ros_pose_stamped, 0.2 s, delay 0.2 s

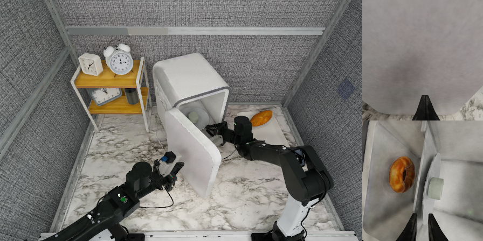R 447 -64 151, 61 72 -34, 22 26 94, 16. L 219 64 230, 60 -77 -24, -79 -61 0, 0. Camera -121 68 894, 64 -1 -77, 0 -100 0
right_pose: {position: {x: 0.4468, y: -0.0645, z: 0.1509}, orientation: {x: 0.283, y: 0.769, z: 0.538, w: 0.196}}
right_gripper: {position: 0.0162}
left_pose: {position: {x: 0.2190, y: 0.0645, z: 0.2300}, orientation: {x: 0.707, y: -0.346, z: 0.554, w: 0.272}}
left_gripper: {position: 0.0000}

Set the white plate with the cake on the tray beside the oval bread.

right_pose: {position: {x: 0.4657, y: -0.0513, z: 0.1490}, orientation: {x: 0.294, y: 0.760, z: 0.541, w: 0.207}}
right_gripper: {position: 0.0167}
left_pose: {position: {x: 0.2190, y: 0.0644, z: 0.2302}, orientation: {x: 0.707, y: -0.346, z: 0.554, w: 0.271}}
